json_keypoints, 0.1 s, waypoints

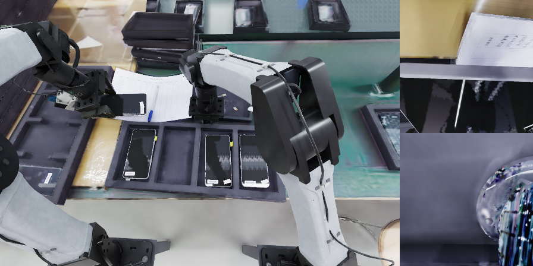R 388 7 16, 2 -2 -100, -3 -100 2, 26. L 381 287 112, 22 -26 -94, 97 17 18, 76. Camera 50 2 551, 48 4 -88, 4 -100 -3
{"right": {"points": [385.8, 9.2, 135.7, 388.7, 29.9, 15.3, 387.4, -15.7, 16.1]}, "left": {"points": [355.0, 318.1, 224.4, 428.1, 295.0, 120.3, 334.8, 278.7, 103.0]}}

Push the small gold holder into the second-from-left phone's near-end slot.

{"right": {"points": [384.0, 10.3, 126.5, 382.7, 29.8, 6.0, 381.8, -14.5, 7.0]}, "left": {"points": [354.9, 318.2, 224.1, 420.2, 294.4, 118.5, 343.0, 280.9, 103.9]}}
